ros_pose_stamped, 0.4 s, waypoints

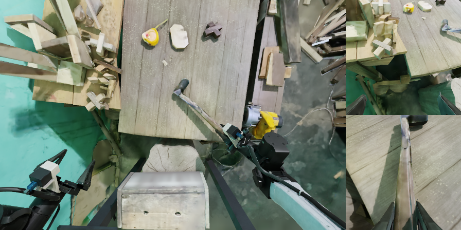R 407 -196 -84, 48 62 -62, 75 -66 -8, 26. L 336 286 66, 74 -28 -62, -35 -94 0, 92. Camera 492 -31 500, -5 4 -100, 0 -100 -4
right_pose: {position: {x: 0.4069, y: -0.1956, z: -0.0844}, orientation: {x: -0.827, y: -0.352, z: -0.383, w: 0.212}}
right_gripper: {position: 0.0259}
left_pose: {position: {x: 0.3355, y: 0.2860, z: 0.0660}, orientation: {x: 0.885, y: -0.159, z: 0.431, w: 0.078}}
left_gripper: {position: 0.0918}

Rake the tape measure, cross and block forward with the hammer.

right_pose: {position: {x: 0.4202, y: -0.1878, z: -0.0499}, orientation: {x: -0.796, y: -0.370, z: -0.427, w: 0.218}}
right_gripper: {position: 0.0000}
left_pose: {position: {x: 0.3356, y: 0.2859, z: 0.0662}, orientation: {x: 0.885, y: -0.159, z: 0.431, w: 0.078}}
